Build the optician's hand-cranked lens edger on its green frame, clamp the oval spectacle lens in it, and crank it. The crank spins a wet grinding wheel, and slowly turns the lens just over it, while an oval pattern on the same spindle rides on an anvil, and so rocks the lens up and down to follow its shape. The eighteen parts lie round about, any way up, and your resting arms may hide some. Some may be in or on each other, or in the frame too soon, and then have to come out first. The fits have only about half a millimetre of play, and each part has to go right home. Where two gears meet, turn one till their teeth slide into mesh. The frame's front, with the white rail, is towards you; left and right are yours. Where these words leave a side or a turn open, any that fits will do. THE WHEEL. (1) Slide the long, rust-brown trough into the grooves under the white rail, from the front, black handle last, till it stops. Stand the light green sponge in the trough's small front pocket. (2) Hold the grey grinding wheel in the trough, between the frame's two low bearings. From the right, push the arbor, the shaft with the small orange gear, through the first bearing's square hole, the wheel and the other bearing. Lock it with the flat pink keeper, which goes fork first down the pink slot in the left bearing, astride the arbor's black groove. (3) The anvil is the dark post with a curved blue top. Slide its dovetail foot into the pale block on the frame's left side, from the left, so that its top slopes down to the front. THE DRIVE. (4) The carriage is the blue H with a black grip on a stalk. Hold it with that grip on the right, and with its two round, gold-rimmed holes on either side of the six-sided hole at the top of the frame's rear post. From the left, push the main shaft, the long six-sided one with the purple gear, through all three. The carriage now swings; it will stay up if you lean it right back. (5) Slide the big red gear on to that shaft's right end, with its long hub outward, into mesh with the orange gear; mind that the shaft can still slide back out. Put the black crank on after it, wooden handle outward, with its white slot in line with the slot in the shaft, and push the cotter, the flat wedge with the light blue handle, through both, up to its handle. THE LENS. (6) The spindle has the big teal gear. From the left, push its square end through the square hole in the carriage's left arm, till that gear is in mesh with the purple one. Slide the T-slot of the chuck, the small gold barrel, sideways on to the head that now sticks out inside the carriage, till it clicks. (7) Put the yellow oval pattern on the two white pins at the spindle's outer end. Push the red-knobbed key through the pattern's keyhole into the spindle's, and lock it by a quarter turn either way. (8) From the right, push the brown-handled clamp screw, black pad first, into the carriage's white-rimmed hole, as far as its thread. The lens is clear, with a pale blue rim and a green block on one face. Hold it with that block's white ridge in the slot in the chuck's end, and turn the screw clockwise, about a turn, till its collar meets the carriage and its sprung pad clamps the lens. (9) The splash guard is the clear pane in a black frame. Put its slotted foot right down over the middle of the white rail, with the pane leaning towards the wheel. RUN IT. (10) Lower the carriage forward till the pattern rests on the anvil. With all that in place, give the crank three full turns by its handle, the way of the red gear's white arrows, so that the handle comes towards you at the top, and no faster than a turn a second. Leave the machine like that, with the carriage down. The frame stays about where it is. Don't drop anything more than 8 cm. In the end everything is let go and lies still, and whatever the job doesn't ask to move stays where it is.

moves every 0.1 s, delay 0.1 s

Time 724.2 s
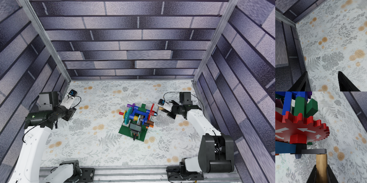C551 R543691369446569547540472587018 L409662356489575565586540468056

R494495488496500501490
R494495488496500501490
R494495488496500500490
R493495487497500501490
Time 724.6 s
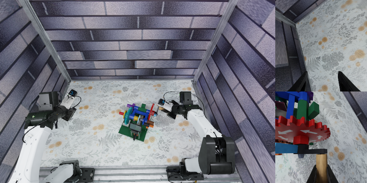C551 R543689368445569547540472588018 L409662356489575565586540468056

R494495488497501501490
R494494487497501500490
R494495487497501500490
R494495488497501500490
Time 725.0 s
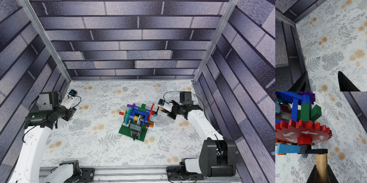C551 R542688366445569546539473588018 L409662356489575565586540468056

R495496487497502500490
R494496487498502500490
R494497487
R494497485
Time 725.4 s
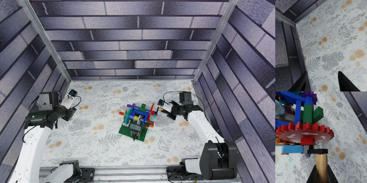C551 R541687364446570546539473588018 L409662356489575565586540468056

R494499485
R494500487
R493501486
R493501486
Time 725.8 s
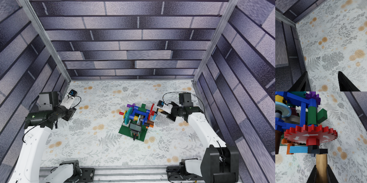C551 R540686362446570546539473588018 L409662356489575565586540468056

R494502487
R494503487
R494504487
R494504487
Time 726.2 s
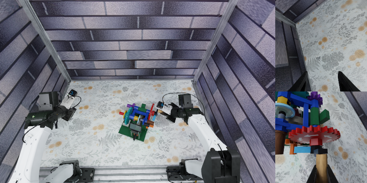C551 R540686360446570547540472588018 L409662356489575565586540468056

R494505486
R493506486499501502490
R494507486
R493508485
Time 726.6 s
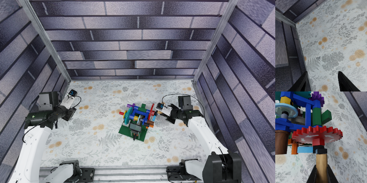C551 R539686358446569548539471587018 L409662356489575565586540468056

R493509485497501502490
R493509486497501502490
R493511485496501502490
R492512484496501502490
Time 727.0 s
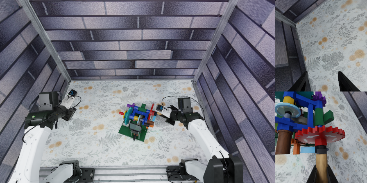C551 R539686357446568549539469586018 L409662356489575565586540468056

R492513485495501502490
R492515484494501502490
R492517484494501502490
R492517483494501503490
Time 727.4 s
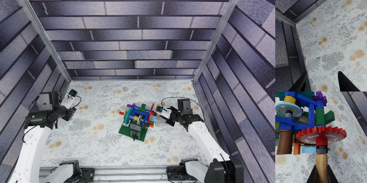C551 R538687356447567551539466586018 L409662356489575565586540468056

R491520482493501503490
R491522482492501503490
R491522484491501503490
R492523484491501502490
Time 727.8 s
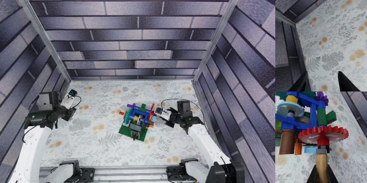C551 R538688355447566553540465585018 L409662356489575565586540468056

R491526484491500503490
R491527483491500503490
R491529483490500503490
R490532482489500503490
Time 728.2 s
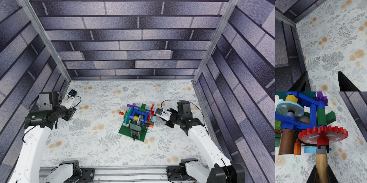C551 R538688355447565554540462584018 L409662356489575565586540468056

R490532482488500503490
R500500500500500500490
hold
hold
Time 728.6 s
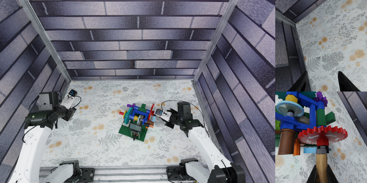C551 R538688355447564556539460583018 L409662356489575565586540468056

R497502498
R497502498
R497504496499500501490
R496506495500501501490
R496508493
R496510492
R496511491
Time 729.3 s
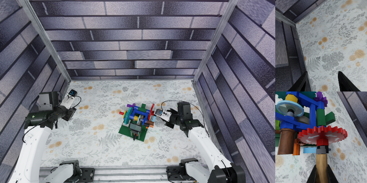C551 R538688355447563557539459582018 L409662356489575565586540468056

R495514490
R494516489497500502490
R494517488496500502490
R493520487495500502490
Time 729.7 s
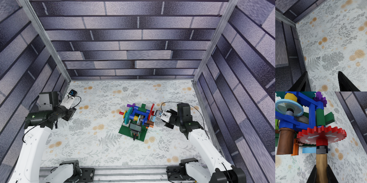C551 R538688355448562559539455581018 L409662356489575565586540468056

R493522486495500503490
R493524486494500503490
R493526486492500503490
R492529485491500503490
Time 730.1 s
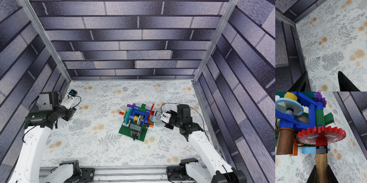C551 R538688355449560562539452579018 L409662356489575565586540468056

R492529485491500503490
R500500500500500500490
R500500500500500500490
hold
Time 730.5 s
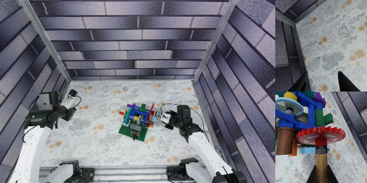C551 R538688355449559562539451578018 L409662356489575565586540468056

R498502498
R498502498
R498502497497499501490
R498504496495499501490
R499503497494499501490
R499503497493499502490
